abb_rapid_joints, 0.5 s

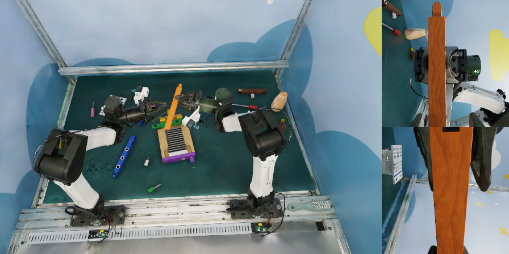R joints 20 110 54 64 -55 -92, 394 -17 231, 26 96 8, -16 -4 99, 18. L joints -18 97 45 53 57 -81, 349 40 235, 25 -97 0, -16 -4 99, 40. Camera -196 -40 946, 54 -3 -84, -5 -100 0
T_ROB_R: MoveAbsJ [20.3,110.4,54.5,63.8,-54.9,-92.1], vmax, fine, tool0;
T_ROB_R: g_MoveTo 17.8;
T_ROB_L: MoveAbsJ [-18.4,96.9,44.7,52.6,57.0,-80.9], vmax, fine, tool0;
T_ROB_L: g_MoveTo 40.2;

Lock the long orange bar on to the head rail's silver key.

T_ROB_R: MoveAbsJ [20.4,110.5,54.9,64.2,-54.8,-92.0], vmax, fine, tool0;
T_ROB_R: g_MoveTo 2.8;
T_ROB_L: MoveAbsJ [-18.9,97.9,45.1,53.3,56.4,-80.8], vmax, fine, tool0;
T_ROB_L: g_MoveTo 40.5;
